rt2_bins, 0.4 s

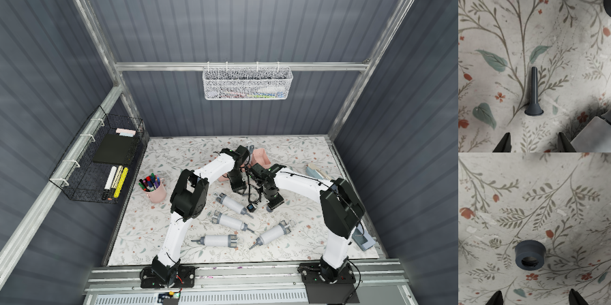R 277 -123 60, 7 -16 -98, 88 48 -1, 56. L 350 7 53, -9 -27 -96, -98 -13 13, 38. Camera -127 74 900, 64 -1 -77, -2 -100 0

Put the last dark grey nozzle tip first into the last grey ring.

0 126 127 105 128 128 128 104 128 125 110 128 129 123 151
